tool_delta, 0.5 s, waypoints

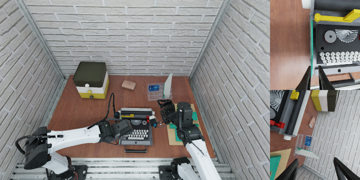R 154 658 410, -42 44 80, -29 -90 34, 74. L -81 799 317, 12 89 44, 99 -12 -2, 18. Camera 905, 1 78 63, 100 -1 0

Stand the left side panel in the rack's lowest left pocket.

R500500500500500500501 L502495529509495504499
